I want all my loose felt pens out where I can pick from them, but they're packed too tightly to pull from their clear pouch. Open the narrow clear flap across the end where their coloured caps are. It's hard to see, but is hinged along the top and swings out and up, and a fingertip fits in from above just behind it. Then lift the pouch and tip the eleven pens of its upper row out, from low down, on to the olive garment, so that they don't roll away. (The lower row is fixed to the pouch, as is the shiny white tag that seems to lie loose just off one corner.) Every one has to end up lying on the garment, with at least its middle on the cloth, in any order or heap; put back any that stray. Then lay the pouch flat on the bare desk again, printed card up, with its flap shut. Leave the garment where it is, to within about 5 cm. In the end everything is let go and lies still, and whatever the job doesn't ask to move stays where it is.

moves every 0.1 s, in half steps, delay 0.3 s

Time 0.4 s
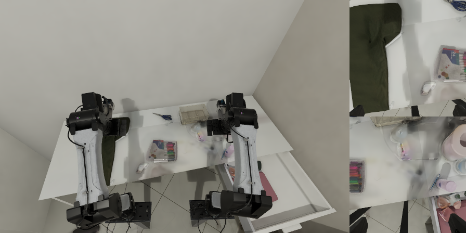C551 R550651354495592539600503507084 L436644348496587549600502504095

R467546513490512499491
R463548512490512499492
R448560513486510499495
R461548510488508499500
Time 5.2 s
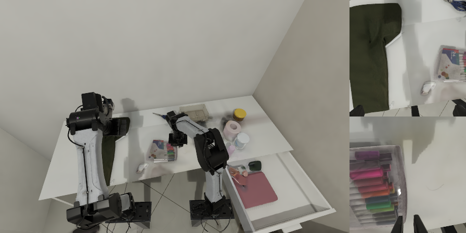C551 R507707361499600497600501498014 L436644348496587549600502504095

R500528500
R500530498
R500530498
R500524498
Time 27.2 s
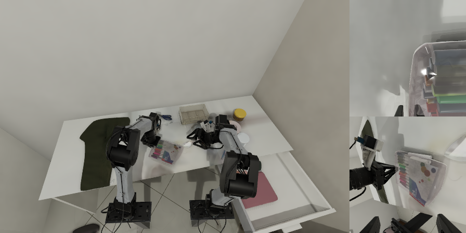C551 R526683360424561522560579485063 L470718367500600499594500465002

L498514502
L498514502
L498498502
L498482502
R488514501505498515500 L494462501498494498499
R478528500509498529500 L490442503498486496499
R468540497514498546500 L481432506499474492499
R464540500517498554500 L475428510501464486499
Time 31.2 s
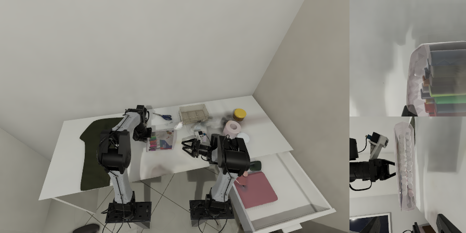C551 R516697360404510526510599500063 L462705368512599500599488502001

R430506533500506500500
R442498540504512500500
R449494543506514501500
R463490545506514501500
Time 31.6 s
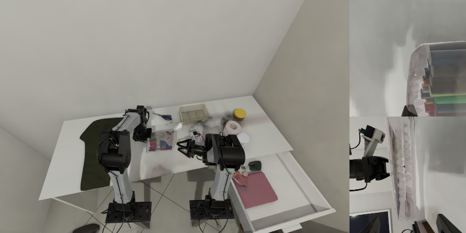C551 R506700360403511521511599498063 L462705368512599499599488502001

R472488541508512501500
R486490535506512501460
R495494528504510500460
R500494522502508500460
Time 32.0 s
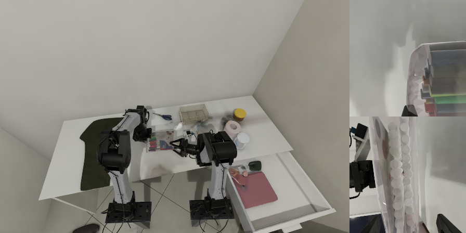C551 R498700362403511523511599499063 L462705368512599499599488502001

R500494520502508502474
R500494518502506502475
R500494518504506500475
R500494518502506500490 L498500502500500518499
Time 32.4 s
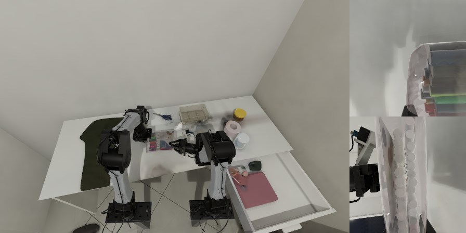C551 R498700363403511524511599499026 L462705368512599499599488502001

R500494516502506500490 L498500502499500534500
R501494514 L494500499499498548499
R503496508 L491502493496496556499
R502496504 L489502487494494560499
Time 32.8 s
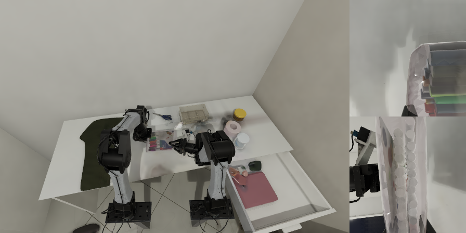C551 R497700364404511525511599500026 L462705369504600501600496501001

R502496504 L489502485494492560499
R500496502 L490500483494492560499
L488498483494492560499
L488498483496492560499
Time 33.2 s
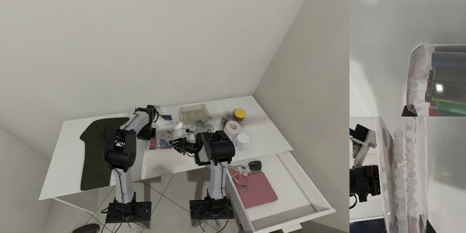C551 R498700365404511526511599500026 L461705370476597501597524499002

L488496481496492560499
L488494481498490562499
L488494481498490562499
L490494481499490546499
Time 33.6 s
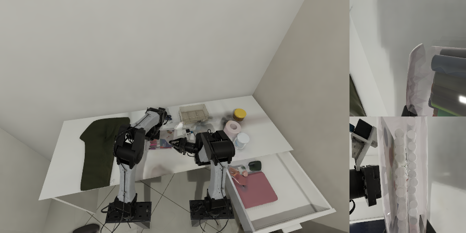C551 R498700365404511527511599499026 L461705371453588501588547499002

R500496500 L490494479501490528499
R500494500 L492494479503490514514
R500496500 L494496481501490508509
L496498483499494508506
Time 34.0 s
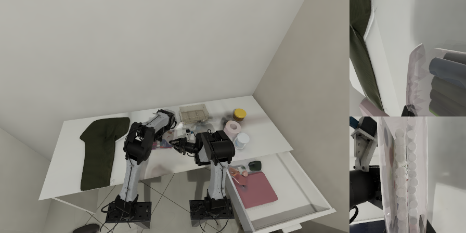C551 R498700365404511527511599498026 L460705370434575500575566498002

R498496496 L494498483497496508500
R499498494 L493498485495498508500
R499498494 L491500489495500506500
R499498494 L491500491495500506500
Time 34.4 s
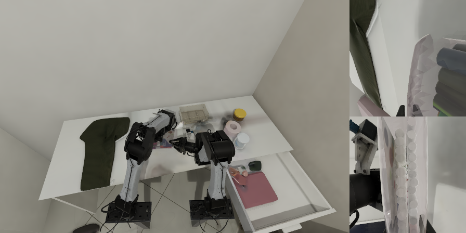C551 R498700366405511528511599498026 L461704370434575499575566502010

R499500494 L507486495496502500500
R499500494 L520472498498502496500
R499500494 L518470502502502480500
R500500496 L512474505506502462500
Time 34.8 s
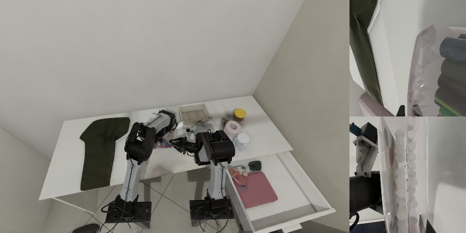C551 R498700366405511528511599499026 L460703368433574497574567502010

L500478502507502450500
L495472508512502441500
L498474516516504437500
L506480521516508435500
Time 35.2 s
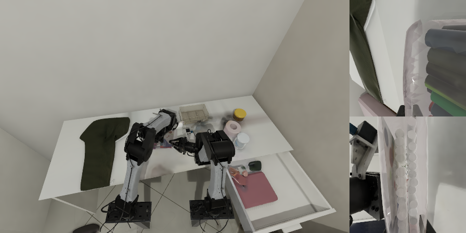C551 R498700366404511527511599500026 L461701366442582496582558502010

L512486521516510435500
L514486523516512435500
L514486525518512436508
L515484528520512436508
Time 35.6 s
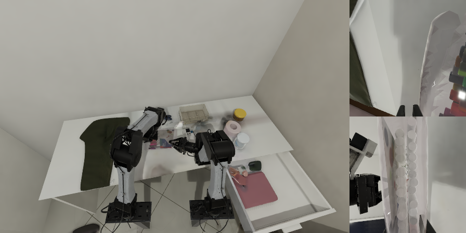C551 R498699366404511527511599500026 L458700365463593497593537505010

L515484528524510436511
L517484528524510436507
L515484528526510436513
L517482532528510436509
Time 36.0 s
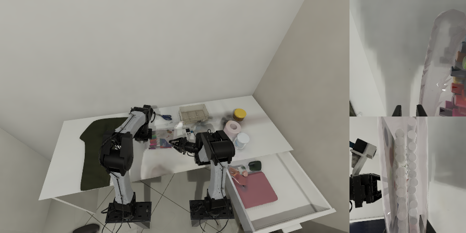C551 R498699366404511527511599500026 L456700365490599499599510508020

L515482530530510437513
L515478532532508437509
L515476532532508437513
L515474534534508437509
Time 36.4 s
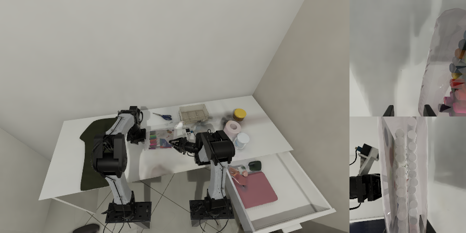C551 R498700365404511527511599500026 L454703364520598502597480511039

L519474534534508437510
L519482530532508439506
L523488528530506439507
L524492526530504439500
